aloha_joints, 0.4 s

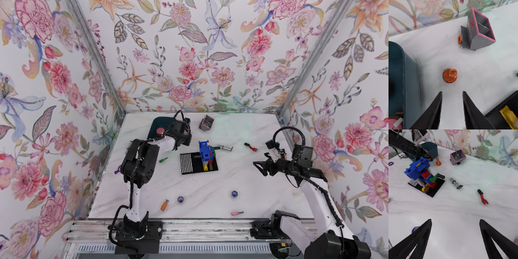R joints -13 56 40 -35 -38 -34, 268 -259 177, 62 49 -61, 58 -81 -6, 84. L joints -22 116 73 -3 1 0, 483 109 67, 64 -26 -72, -37 -93 1, 37. Camera -124 71 882, 63 -1 -77, 0 -100 1
[-0.379, 2.024, 1.272, -0.051, 0.019, -0.007, 0.40, -0.228, 0.976, 0.699, -0.619, -0.665, -0.586, 0.90]

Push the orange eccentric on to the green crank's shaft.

[-0.384, 2.023, 1.283, -0.050, 0.015, -0.005, 0.39, -0.237, 0.963, 0.689, -0.579, -0.701, -0.639, 0.90]
